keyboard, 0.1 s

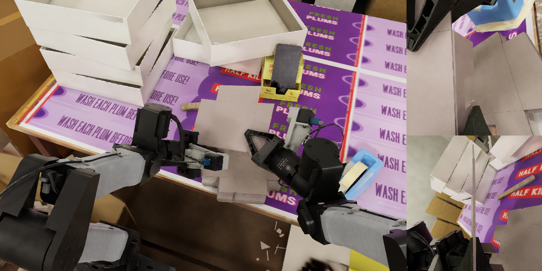R 101 582 426, -58 14 80, 54 81 25, 1. L 35 653 423, 86 44 27, -10 65 -75, 0. Camera 764, 0 81 59, 100 0 0

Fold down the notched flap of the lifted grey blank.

R> x1 L> a1 f1 s2
